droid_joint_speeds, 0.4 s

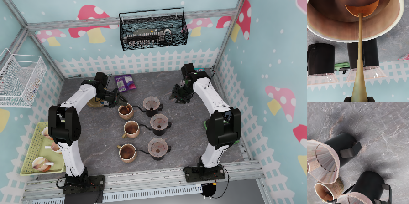R joints 8 99 89 -64 -22 35, 361 -189 180, 18 41 -89, -36 -82 -45, 39. L joints -14 118 95 -54 46 -99, 394 83 137, -2 -74 -67, 99 -13 11, 16. Camera -137 -48 933, 55 -3 -84, -8 -100 -2

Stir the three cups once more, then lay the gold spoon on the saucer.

[0.00, 0.00, 0.00, 0.00, 0.00, 0.00, 0.58, 0.01, -0.08, 0.40, -0.51, 0.00, 0.03, 1.00]
